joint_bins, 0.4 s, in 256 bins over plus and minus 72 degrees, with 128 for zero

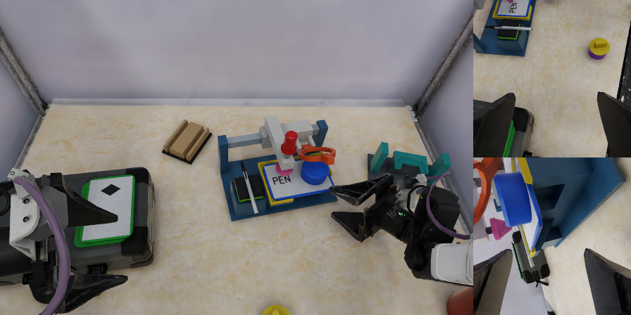R joints -11 97 27 42 -42 67, 368 -235 85, 77 53 -36, -27 -24 -93, 74. L joints -1 48 56 -51 63 43, 189 166 281, 32 -89 -32, -95 -32 -3, 87. Camera 8 5 719, 61 -2 -79, -1 -100 2

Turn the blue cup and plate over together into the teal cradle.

134 142 135 178 134 133 218 128 128 128 128 128 128 255
